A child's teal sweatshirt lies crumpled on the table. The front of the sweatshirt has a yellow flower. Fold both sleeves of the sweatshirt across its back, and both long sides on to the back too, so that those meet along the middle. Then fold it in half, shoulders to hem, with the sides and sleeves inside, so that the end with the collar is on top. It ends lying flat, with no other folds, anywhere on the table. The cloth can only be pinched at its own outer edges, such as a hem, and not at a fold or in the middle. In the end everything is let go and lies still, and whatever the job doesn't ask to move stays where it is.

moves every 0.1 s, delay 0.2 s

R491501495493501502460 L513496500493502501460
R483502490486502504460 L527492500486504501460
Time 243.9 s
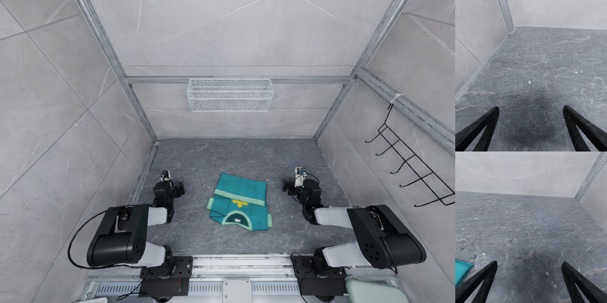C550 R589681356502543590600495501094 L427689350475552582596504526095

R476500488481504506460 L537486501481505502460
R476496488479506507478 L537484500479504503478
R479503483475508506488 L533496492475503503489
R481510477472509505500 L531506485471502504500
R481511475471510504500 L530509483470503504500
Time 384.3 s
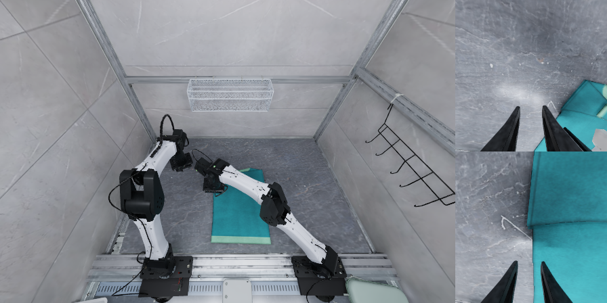C550 R483690340484598509599516501034 L448675364501599514591494541033

R503513499
R503513499
R502512500
R501509501
R501509500
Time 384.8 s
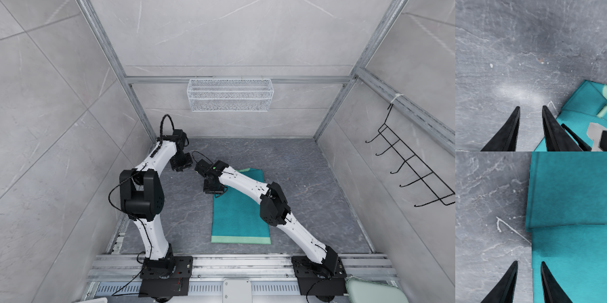C550 R483694340485598509599515501034 L448675364501599514591494541033

R502510500
R503511499
R502511499
R502513499
R503516499
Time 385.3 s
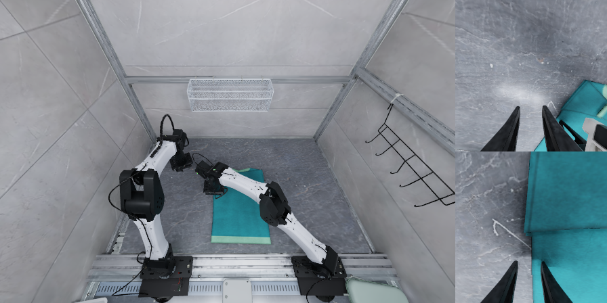C550 R483696341484598510599516501034 L448675364501599514591494541033

R503519499
R504522498
R504524497
R500500500500500500500
hold
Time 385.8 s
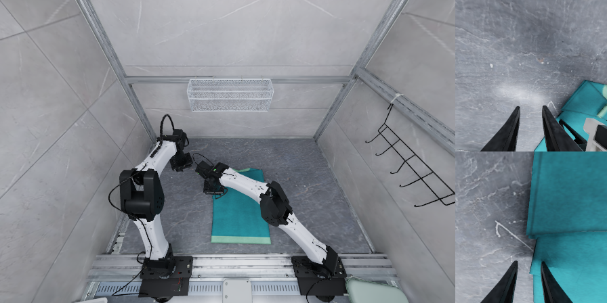C550 R482696341482598512598518501034 L448675364501599514591494541033

hold
R501503499
R505506498499500499466
R508508498499500499466
R508508498499500499486
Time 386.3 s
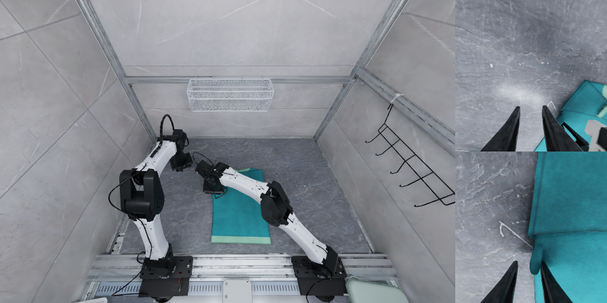C550 R482695342481597512598519502024 L448675364501599514591494541033

R505504500500500500489
R504503501500500500489
R504502502500500500489
R504502501
R504502501
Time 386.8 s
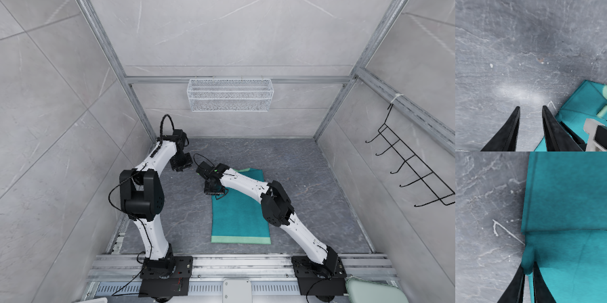C550 R483696341482598512598518501011 L448675364501599514591494541033

R503502501
R503502501
R502502500
R502502500
R501502499
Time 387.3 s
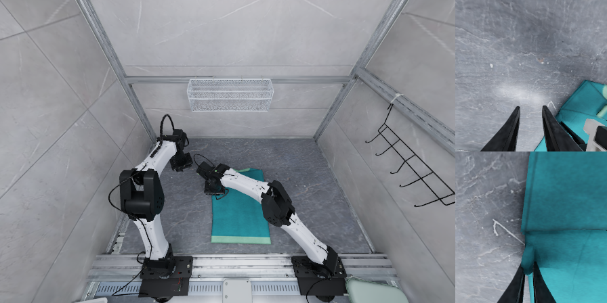C550 R483696341482598512598518502011 L448675364501599514591494541033

R501502499
R501502499
R501502500
R501502500
R501502500
hold
hold
R501502500
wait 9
R503487499496500500490
R506472499492500500490
R507464499490500501490
R512462498491500505490
R521471492491499506490
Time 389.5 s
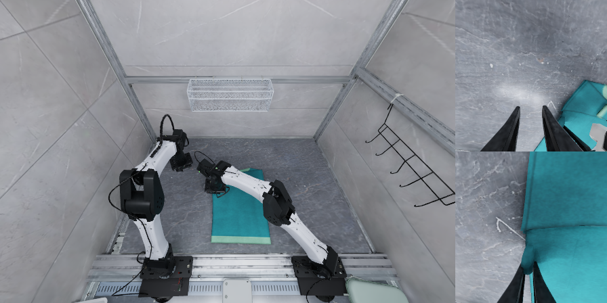C550 R483688343479597509598521501011 L448675364501599514591494541033

R522474490491498507490
R519458496496498515490
R516447502501499522490
R511455502502499520490
R511465505504499523490
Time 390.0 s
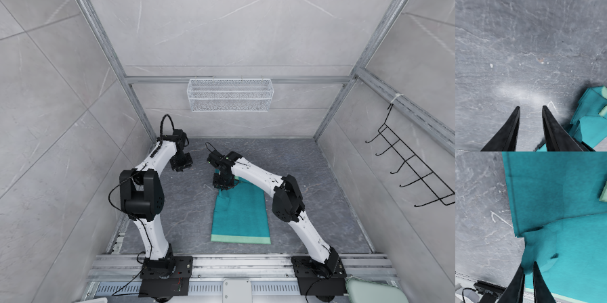C550 R495683340476597497597524497011 L448675364501599514591494541033

R514478505505498526490
R511488501503498521490
R508489508505498523490
R503492511508498526490
R504508506507497524490
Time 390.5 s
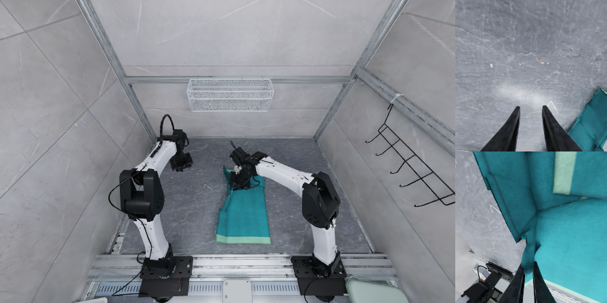C550 R508678339458591496591542492011 L448675364501599514591494541033

R499515507507497523490
R491513512508497521490
R486502511508497516490
R487495509507497510490
R490493507505498506523
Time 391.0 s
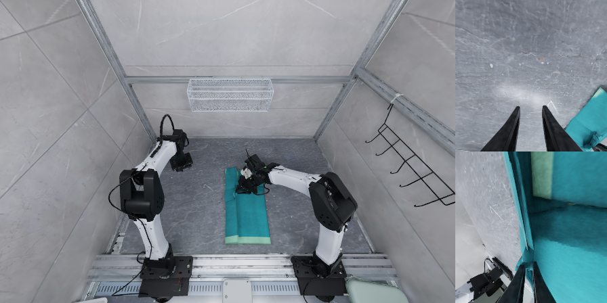C550 R514687339439579497579560492011 L448675364501599514591494541033

R492492505504498504523
R498484504503498504519 L515502497499502500500
R504475503503498504500 L529504493499504500500
R510467503503499504500 L541506490498506500500
R508467502503499504500 L535504491499505500500
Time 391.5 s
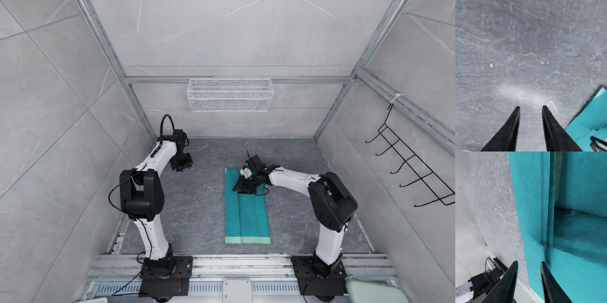C550 R513687340437577499577563494033 L449675363501599514591494541033

R510468502502500501500 L533502493500504499500
R512472502500501499500 L533502493500504499500
R516472504499502497500 L538502492500504500500
R513474506500502498500 L532501494501504500500
R520478507500504495500 L534503493500504500500
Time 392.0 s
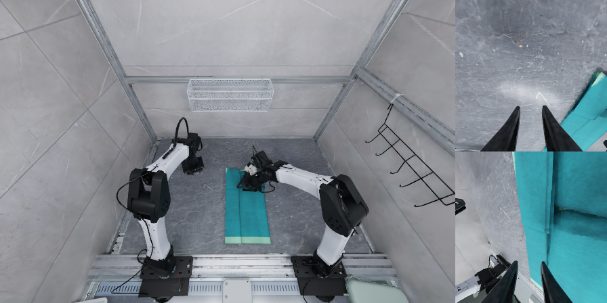C550 R519680340437578500577563493034 L464678359502599511594495532033

R527484508500505492500 L534505492500503500500
R536488509499507489500 L538507491499504500500
R529488509500506491500 L531507493499503500500
R529489508500506491500 L533509493499504500500
R531489508500507491500 L535508494499503499500
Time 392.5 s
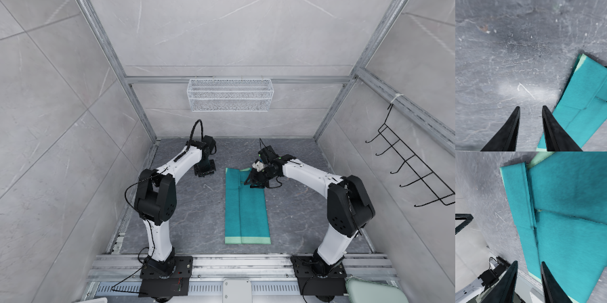C550 R529676343443582501581556485034 L479678355503599511597494524033

R535489510500508490500 L541507494499504499500
R529488510501507491500 L534505496500503499500
R529488509501507491500 L536502497500503499500
R530488508501508490500 L537501496500503498500
R536489509501509489500 L543501495500504498500
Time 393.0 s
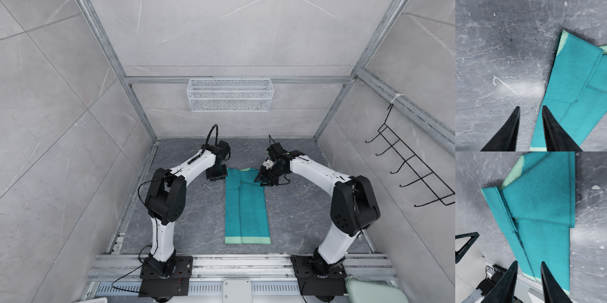C550 R541676346453588503585546475034 L492682351504600508599495516033

R529488509501508491500 L534502493499503499500
R530488509501508491500 L535502492498503499500
R531489509501509491500 L536501492498502499500
R535489510501511490500 L542501491498503499500
R529489509502510492500 L534501490497502500500
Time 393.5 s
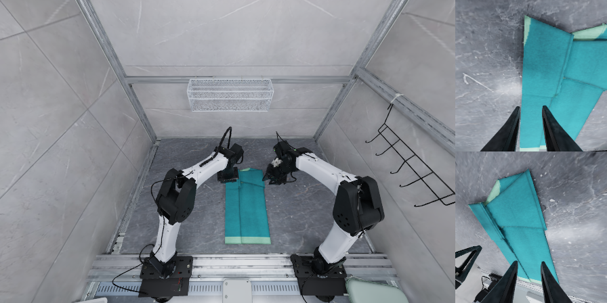C550 R554676348464593506587535465034 L507683349506599509599493510033

R529488509502510491500 L534502488497503500500
R530488509502511491500 L534503488496502500500
R536489510501512490500 L540503487496503499500
R530489509502511491500 L533503488497502500500
R530489509502511491500 L533506485496502500500
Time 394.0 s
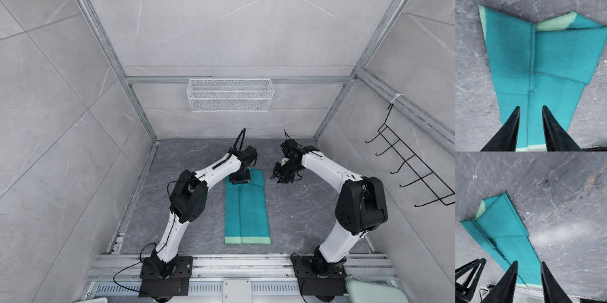C550 R564676350473596508586528456034 L521683347507599509600493505033

R531489509502512490500 L533508485496502500500
R535489510502513490500 L537510487496502499500
R531489509502511491500 L530510487496501500500
R527490508502510492500 L526509486496501500500
R522491507502509493500 L521507488496500500500
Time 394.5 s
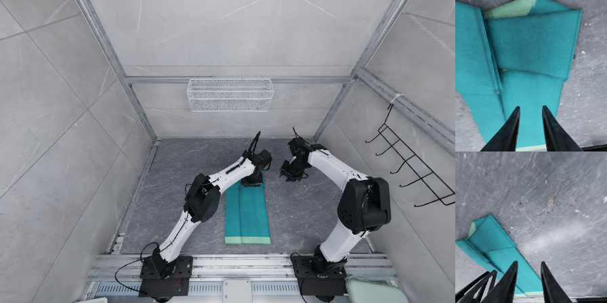C550 R576676353484598511582520446034 L536685344509599508600491500033

R521491507502508493500 L520506490496500500500
R520491507502508494500 L518507490496500500500
R517491507502507494500 L514507489496500501500
R514492506502506495500 L510507489496500501500
R512492506502506495500 L509505490497500501500
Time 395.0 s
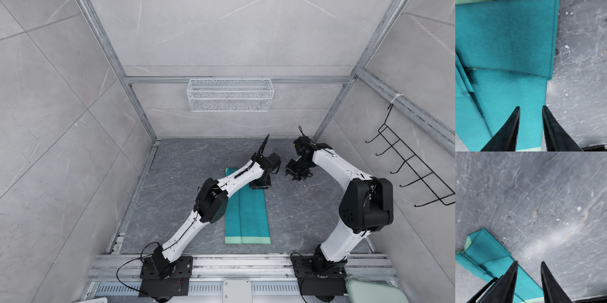C550 R584675354492599513578515439034 L545688342510599507600490499033

R512492506502506496500 L509505491497500501500
R512492506502505496500 L510505492497501500500
R512492506502505496500 L510506492497501500500
R510492506502505496500 L506506491496500501500
R507492506502504496500 L504505492496500501500
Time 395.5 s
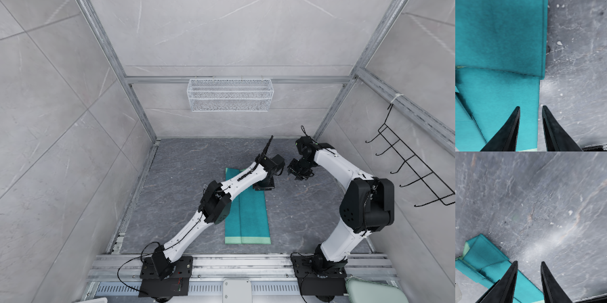C550 R587675355495599514576513436034 L549689341510599507599490498033

R505492506502503497500 L501504492497500501500
R505492505502503497500 L500503492497500501500
R504492505502503497500 L500503492497500501500
R504493505501503498500 L502500494
R503494504501502498500 L502500494
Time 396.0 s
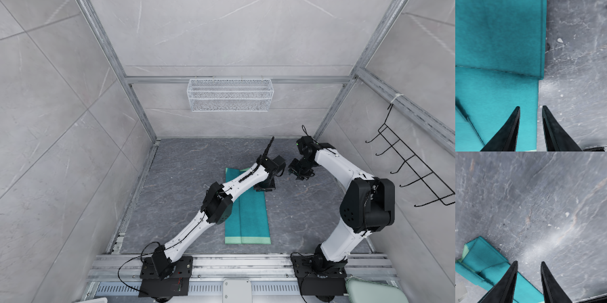C550 R588675355496599514575512435034 L549690340509599506600491498033

R502497501 L502500496
R501501499 L500502498
R500502498
R500501499 L499502501
hold
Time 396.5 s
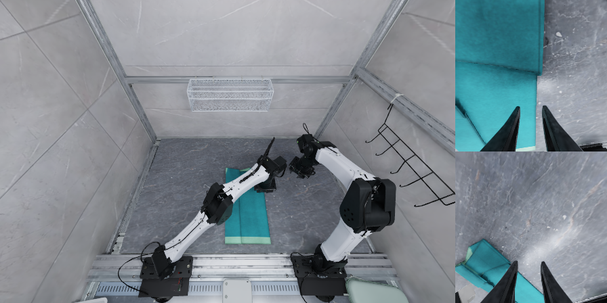C550 R589673356498599516574512434034 L550689338510599504600490498033

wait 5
L501504501499500499500
L503506500497499498500
L505508500496499496500
L507509500496499495500
L508507501496498494500
L507507503496498494500
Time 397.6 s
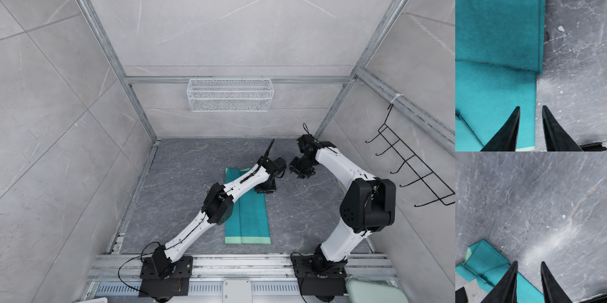C550 R589673356499599516574511434034 L551692337511599501599489498033

L507507504496498494500
L505508504496498495500
L503510503497498497500
L502510503499498498500
L501510503
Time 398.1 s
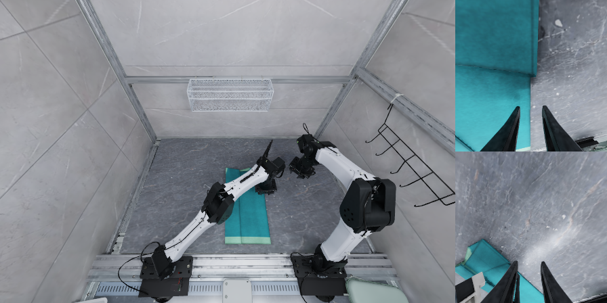C550 R589673356499599516574511434034 L553694337516599496599484500033

L501510503
L500500500500500500500
hold
hold
hold
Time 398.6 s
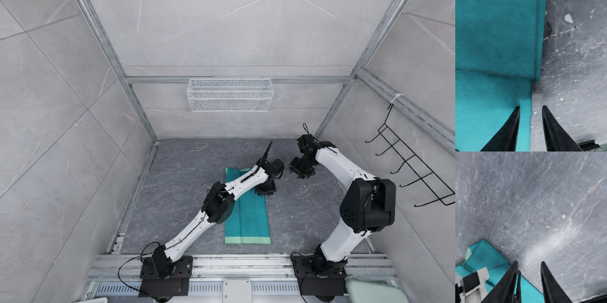C550 R589673356499599516574511434034 L553697337516599495599484501033

L497502500500500500467
L494503500500500500466
L492504500500500500487
L493502500500500500489
L494502501500500500489
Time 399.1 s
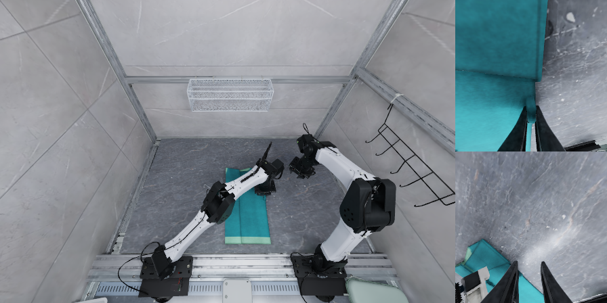C550 R589673356499599516574511434034 L553697337517598496599483501012

L493502501499500501489
L493502500
L493502500
L493502500
L493502500
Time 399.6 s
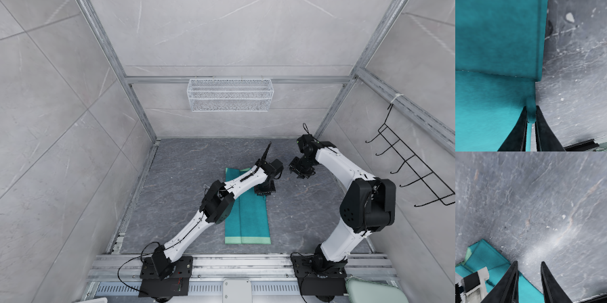C550 R589673356499599515574511434034 L553697337518598496598482501012

L493502500
L493502500
L493502500
L491488503502500502490
L488473505504500502490
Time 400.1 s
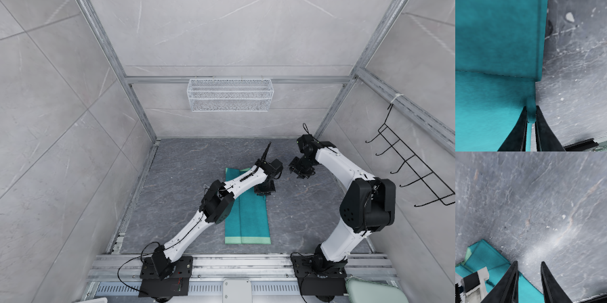C550 R589673356499599515574511434034 L553697337518598495598482501012

L486464507505499502490
L480451507505499498490
L479439509505500492490
L481434509505500488490
R491502503501493499500 L482434510505501481490
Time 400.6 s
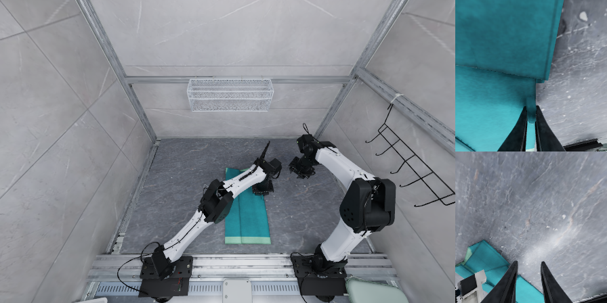C550 R589673356498599515574511434034 L546693336514599494599486502012

R482503506502486499500 L482442508505502478490
R482503506502486499500 L488456505504503480490
R476503507502482499500 L487464509505503476490
R474502508503480498500 L484471509506503473490
R479500508503484499500 L488475506506503477490
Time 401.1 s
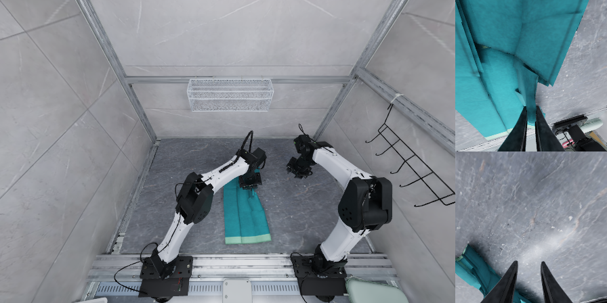C550 R585674357498599516580511442034 L535680337527596494596473505012

R477499509504482499500 L491478512508503475490
R475499511504480498500 L495485513510504472490
R472500511504478498500 L495501508508504474490
R471501511504477498500 L499509511509504476490
R476500509504480499500 L508507516511504478490
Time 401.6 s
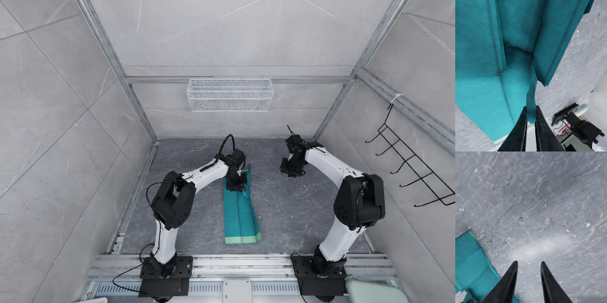C550 R575676359495598517593511464034 L521684335547588491588453508012

R475499510505479498500 L514495514511504482490
R470499511506477498500 L512488512509503489490
R465500512506475498500 L509486510508502493523
R464501513506474497500 L507485508506502494523
R466501513506475497500 L498473508506501495518
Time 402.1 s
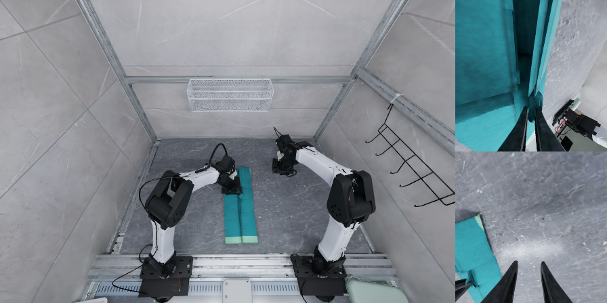C550 R565678362492598519599509492034 L521689337560580493580441504015

R467500513507475498500 L491460508506501495500
R476499510506481498500 L490458507505501495500
R474499510506480498500 L483454506504499498500
R471499512506479498500 L478454505503498502500
R476499510505483499500 L483463504502498502500
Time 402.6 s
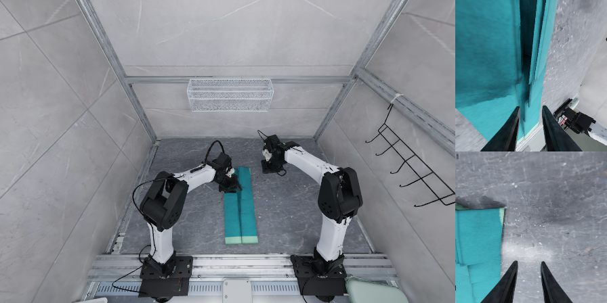C550 R555679365490597520598506518034 L517684338560580495580440504033

R476499509505484498500 L475471504502496506500
R477499508505484498500 L467481504501494509500
R475498509506484498500 L462485504501493511500
R472499509506482498500 L457485506502492512500
R472500509506481497500 L455485506502491513500
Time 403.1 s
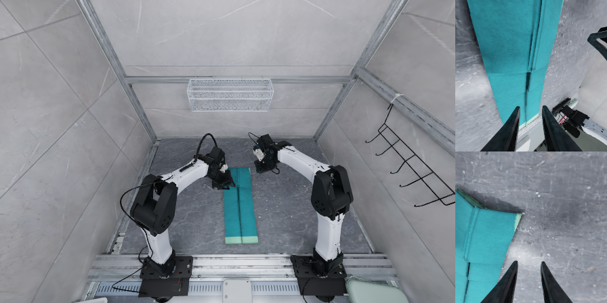C550 R545681368487597522591503540034 L506678339554584496584447512033

R474499510506483498500 L459485505502491512500
R473499510507482498500 L457487505502490513500
R472499510507481497500 L455488505502490514500
R474498510507483498500 L459488504502490513500
R472499510507482497500 L457488504502489513500
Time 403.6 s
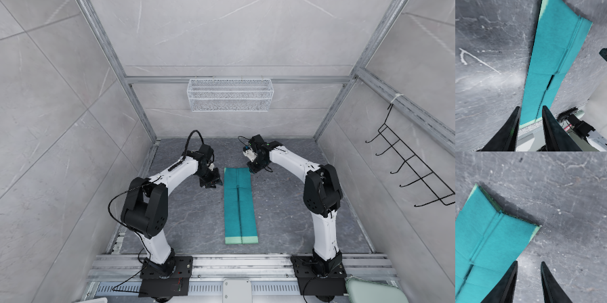C550 R536682370485596524582499558034 L491677341542591500589459522033

R472500509507481497500 L455489504502487513500
R474499509506483497500 L460489503502488511500
R473500508506482497500 L457490502502486512500
R472500509507482496500 L456492501501486513500
R476501507506484497500 L460493500501487512500
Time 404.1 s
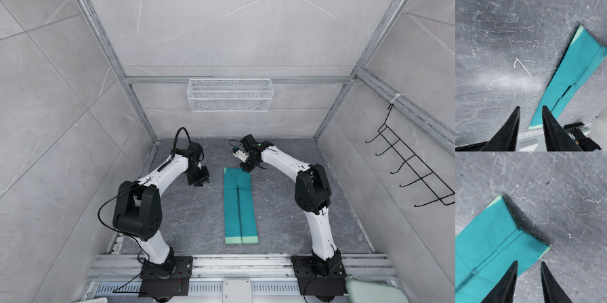C550 R525683374481595526565492575034 L474676343526596506590473536033

R474502505506483496500 L458493500501486512500
R475502505506483496500 L460493499502486511500
R475501506506484496500 L461493499502486511500
R483500503505489497500 L472492499502490509500
R487500502504491497500 L477492500503491508500
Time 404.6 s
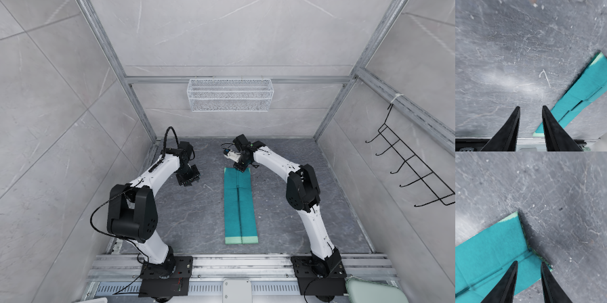C550 R515684377478593529548485587034 L460676344513599509585484550033

R489500503503492497500 L480492500503492507500
R488499504504492497500 L479492500503492506500
R488501502503493497500 L480492501503492506500
R490501499502494497500 L482492501503493505500
R490500500502494498500 L485492501503494505500
